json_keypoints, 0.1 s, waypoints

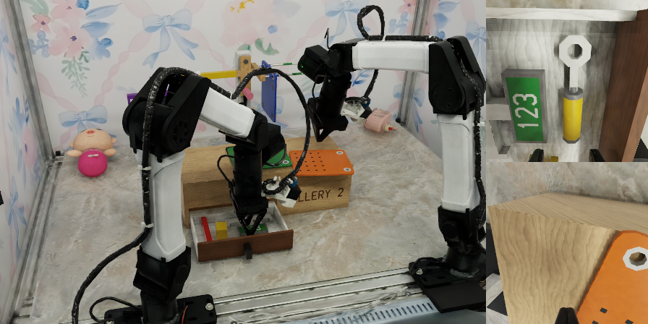R 369 -126 164, 31 4 -95, -95 -9 -31, 0. L 189 99 56, 1 -1 -100, -100 -2 -1, 29. Camera -658 297 701, 85 -19 -49, -21 -98 0
{"right": {"points": [331.8, -131.0, 277.7, 378.1, -125.6, 166.6, 359.1, -127.3, 160.5]}, "left": {"points": [188.2, 100.8, 176.4, 164.7, 98.7, 56.1, 214.0, 99.7, 56.6]}}

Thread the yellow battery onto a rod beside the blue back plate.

{"right": {"points": [331.4, -131.3, 277.5, 377.3, -126.1, 166.3, 358.3, -127.8, 160.2]}, "left": {"points": [187.9, 97.0, 154.3, 165.8, 97.2, 34.3, 209.9, 97.8, 34.3]}}
